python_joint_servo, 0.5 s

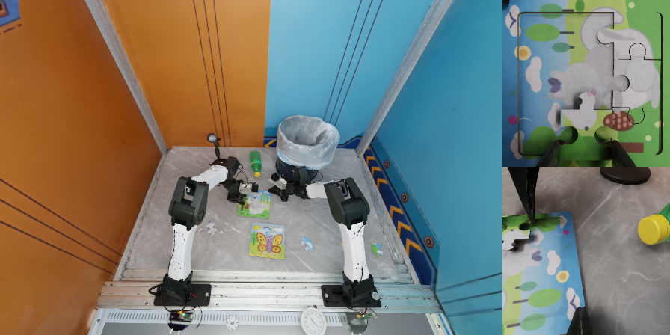R joints 17 131 75 9 -47 -38, 452 -39 18, 24 83 -51, 96 -27 1, 0. L joints -19 128 96 -52 24 77, 398 96 24, -5 -42 -91, -99 11 1, 41. Camera -122 48 897, 64 1 -77, 1 -100 -1
right.servo_j([0.296, 2.284, 1.312, 0.153, -0.813, -0.669])
right.gripper.move(0.000)
left.servo_j([-0.328, 2.237, 1.673, -0.910, 0.425, 1.336])
left.gripper.move(0.041)

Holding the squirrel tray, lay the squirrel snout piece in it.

right.servo_j([0.296, 2.296, 1.302, 0.136, -0.790, -0.664])
left.servo_j([-0.330, 2.237, 1.662, -0.902, 0.422, 1.335])
left.gripper.move(0.037)
